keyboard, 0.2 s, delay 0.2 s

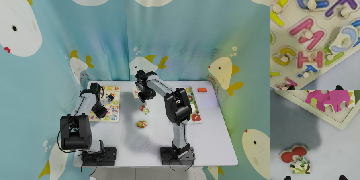R 77 859 446, 3 100 -3, 84 -1 54, 56. L -224 861 349, 0 100 -1, 71 -1 -71, 50. Camera 930, 0 85 52, 100 0 0

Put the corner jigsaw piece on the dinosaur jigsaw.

R> d1 r1 s6 e1 L> x1
